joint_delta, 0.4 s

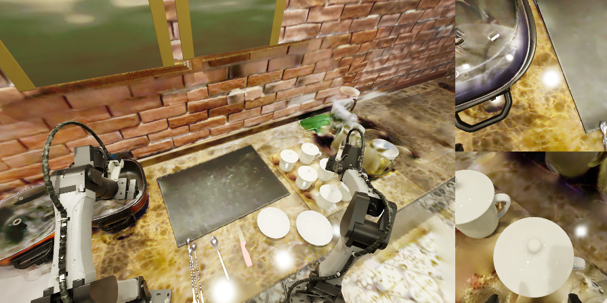R joints -24 105 80 -14 0 0, 479 -524 181, 70 -32 -64, -41 -91 0, 46. L joints 14 78 97 -85 6 11, 272 359 308, 43 0 -90, 3 -100 1, 93. Camera -109 25 900, 69 -4 -72, -4 -100 1

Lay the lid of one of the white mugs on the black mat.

R501606579534505491499
